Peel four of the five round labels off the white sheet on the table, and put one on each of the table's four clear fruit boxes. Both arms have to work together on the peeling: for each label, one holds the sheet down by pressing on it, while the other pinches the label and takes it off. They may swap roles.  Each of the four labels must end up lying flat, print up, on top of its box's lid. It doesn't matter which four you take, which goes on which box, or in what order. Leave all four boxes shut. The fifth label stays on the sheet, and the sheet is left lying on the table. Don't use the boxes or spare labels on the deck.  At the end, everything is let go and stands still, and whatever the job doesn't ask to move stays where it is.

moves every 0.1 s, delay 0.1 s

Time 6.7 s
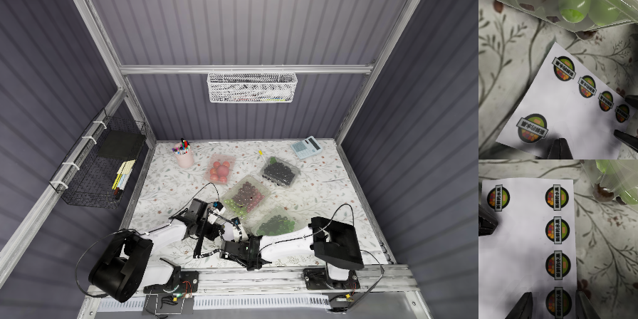C549 R496715318480581554594500535030 L480714328563576513570451449000

R501500499499500500476 L496505496498499502500
R501501499499500500487 L496505496498499502500
R501501499499500500493 L496505496497499503500
R501501498499499500493 L496505495497499503500
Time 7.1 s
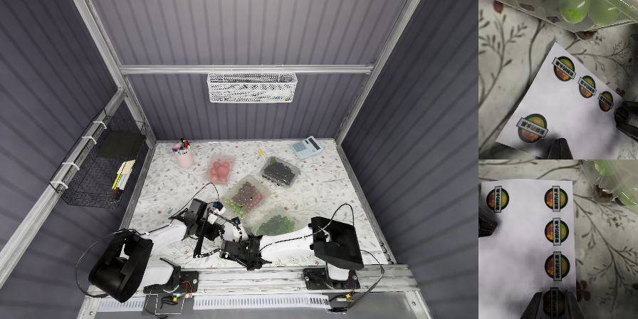C549 R497715318480582554594500535019 L480714328563576513570451449000

R501500499499500500493 L496505496497499503500
R501498499 L496505496498499503500
R501495499 L496505496498499503500
R501489497 L496505496497499503500
R502483496 L496505496497499503500
R503476492 L496505496497499503500
R503469488 L496505496498499503500
R498471491500500503490 L496505496498499503500
R493476493501500505490 L496505496498499503500
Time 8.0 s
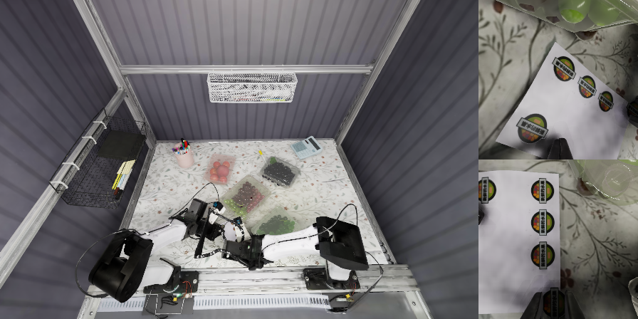C549 R500712317483583553593496535019 L480714328563576513570451449000

R492482496501500505490 L496505496497499503500
R492485497501501505490 L496505496497499503500
R491484497501501505490 L496505496497499503500
R491484497501501505490 L496505496498499503500
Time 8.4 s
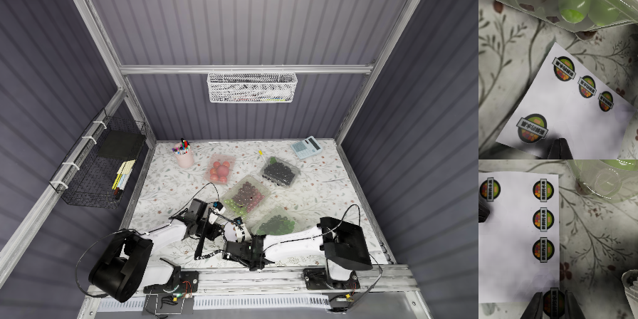C549 R500711316483583553593496535019 L480714328563576513570451449000

R491485498501501505490 L496505496498499503500
R493489500501501504490 L496505496498499503500
R497494502 L496505496497499503500
R500499501 L496505495497499503500
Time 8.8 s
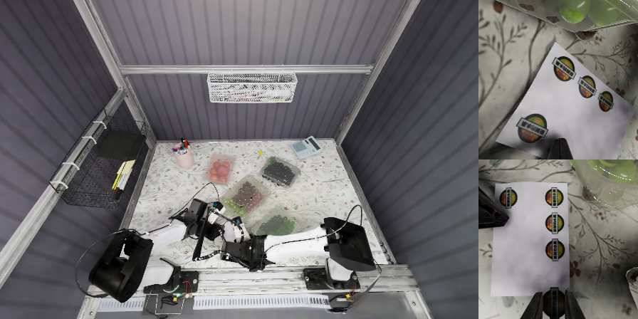C549 R498707316480582553594500535019 L480714328563576513570451449000

L496505496497499503500
L496505496497499503500
L496505496498499503500
R504493501 L496505496498499503500
R507486500 L496505496498499503500
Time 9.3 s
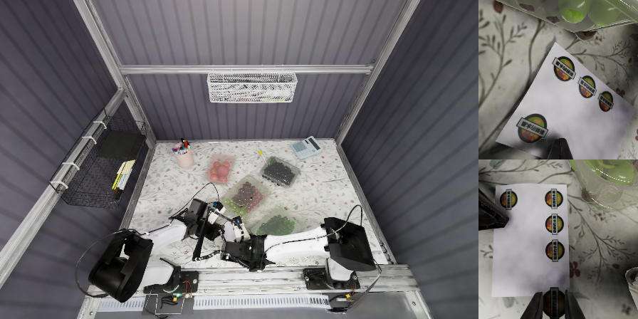C549 R498707316481582553594500534019 L480714328563576513570451449000

R517469500 L496505496497499503500
R525456500501501500490 L496505495497499503500
R536453504501502500490 L496505496497499503500
R545457508500503498490 L496505496498499503500
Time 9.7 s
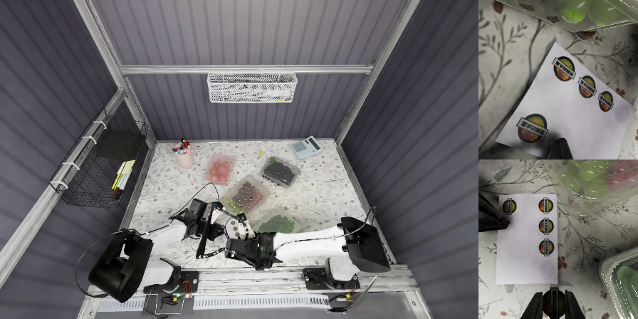C549 R503694315477581554594503534019 L480714328563576513570451449000

R557476516500504496490 L496505496498499503500
R566492523499504493490 L496505496498499503500
R572514527499504492490 L496505496497499503500
R569525527498502492490 L496505496497499503500
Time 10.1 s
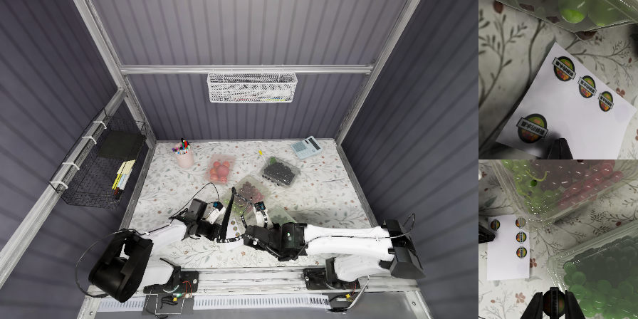C549 R521685322480579558596505526019 L480714328563576513570451449000

R549529518497499493490 L496505496497499503500
R527525511497496496490 L496505496497499503500
R505520503498494498490 L496505496498499503500
R498518500498494500490 L497504496498499503500
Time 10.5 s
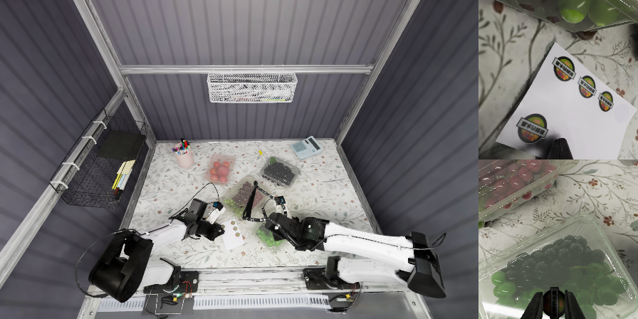C549 R536691327487581557597499523019 L480714328563576513570451449000

R496516500498496501490 L496505496498499503500
R496516500498497501490 L496505496497499503500
R497513500498497500490 L496505496497499503500
R497511500498498500490 L496505496497499503500
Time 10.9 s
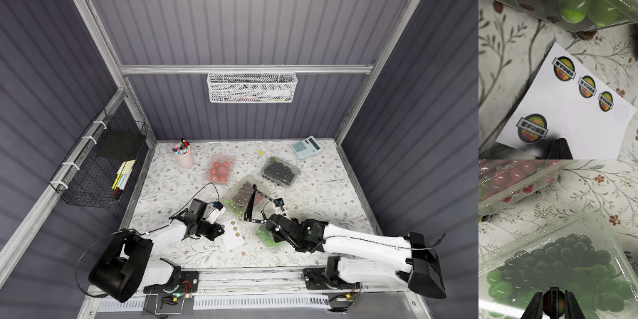C549 R536694327485581557597500525019 L480714328563576513570451449000

R498510499498498500490 L496505496498499503500
R499510499497498499490 L496505496498499503500
R500510499497498499490 L496505496498499503500
R500510499497498499490 L496505496497499503500
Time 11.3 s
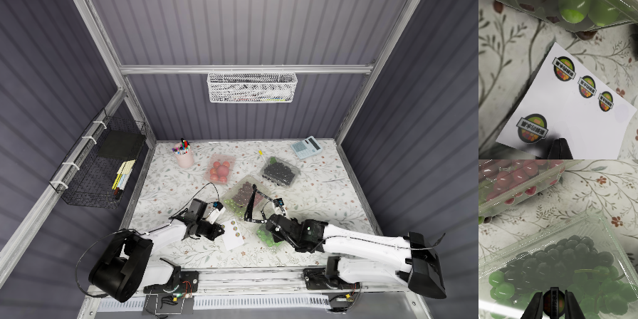C549 R535694328484580557597501526019 L480714328563576513570451449000

R500509499498498499490 L496505495497499503500
R499507499 L496505496497499503500
R499503499 L496505496498499503500
L496505496498499503500
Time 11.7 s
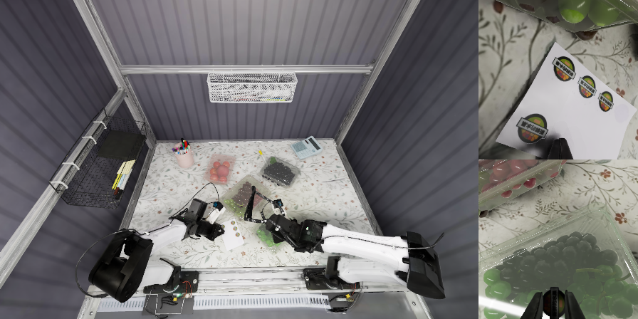C549 R535696327484582556596500527019 L480714328563576513570451449000

L496505496498499503500
L496505496497499503500
L496505495497499503500
R501500500500501500517 L496505496497499503500
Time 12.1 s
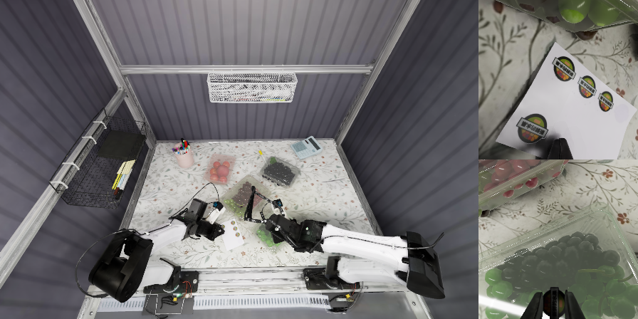C549 R535696327484582555596500528019 L480714328563576513570451449000

R501500500500501500517 L496505496497499503500
R501499500500501500512 L496505496498499503500
L496505496498499503500
L496505496498499503500
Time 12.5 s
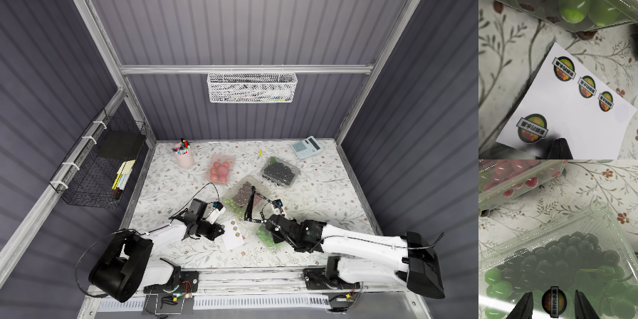C549 R535696327484582555596500528034 L480714328563576513570451449000

L496505496497499503500
R500494501 L496505495497499503500
R499489501 L496505496497499503500
R495484500 L496505496498499503500
R490479500501500501500 L496505496498499503500
R472477493502499502500 L496505496498499503500
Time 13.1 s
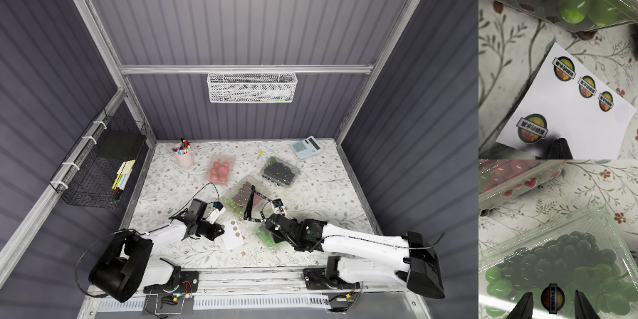C549 R535693327484582555596500527034 L480714328563576513570451449000

R456477485504498501500 L496505496497499503500
R440483478505497501500 L496505495497499503500
R437488478506499502500 L496505496497499503500
R441500482506501503500 L496505496497499503500
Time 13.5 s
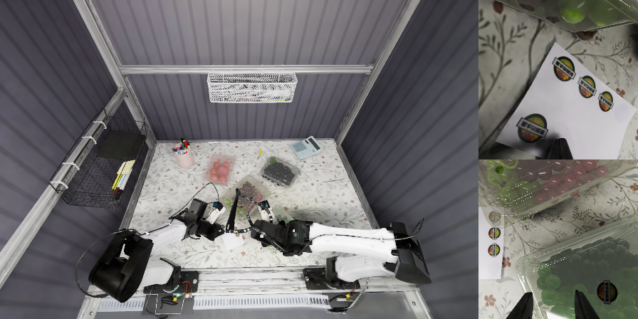C549 R517689321480581556594499534034 L480714328563576513570451449000

R443508487507502504500 L496505496498499503500
R451520497507502505500 L496505496498499503500
R454528504507501506500 L496505496498499503500
R464533515506501507500 L496505496497499503500
